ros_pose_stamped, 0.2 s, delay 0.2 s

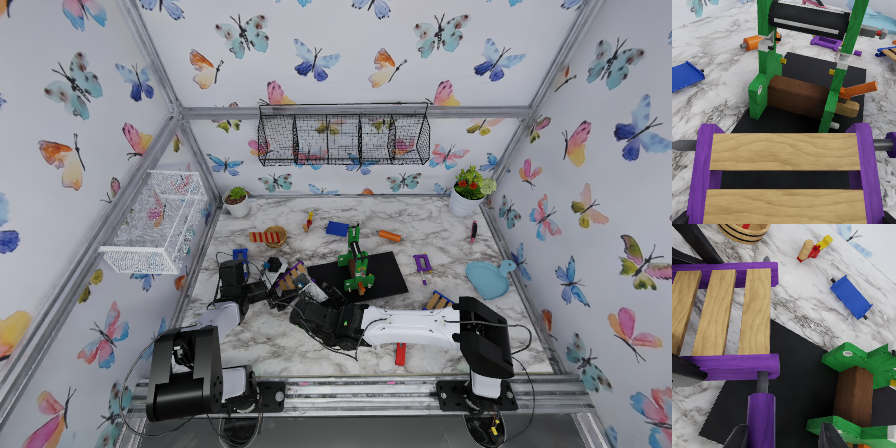R 237 109 148, 82 20 -54, 47 -78 42, 36. L 282 191 119, 45 -84 -32, -86 -49 9, 83. Camera -117 68 881, 63 0 -78, -1 -100 0
right_pose: {position: {x: 0.2370, y: 0.1087, z: 0.1476}, orientation: {x: 0.813, y: 0.327, z: 0.477, w: 0.067}}
right_gripper: {position: 0.0362}
left_pose: {position: {x: 0.2820, y: 0.1909, z: 0.1189}, orientation: {x: 0.715, y: -0.385, z: 0.486, w: 0.323}}
left_gripper: {position: 0.0828}

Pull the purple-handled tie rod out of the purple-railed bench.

right_pose: {position: {x: 0.2379, y: 0.1186, z: 0.1405}, orientation: {x: 0.812, y: 0.332, z: 0.476, w: 0.064}}
right_gripper: {position: 0.0000}
left_pose: {position: {x: 0.2823, y: 0.1911, z: 0.1186}, orientation: {x: 0.715, y: -0.385, z: 0.486, w: 0.322}}
left_gripper: {position: 0.0422}
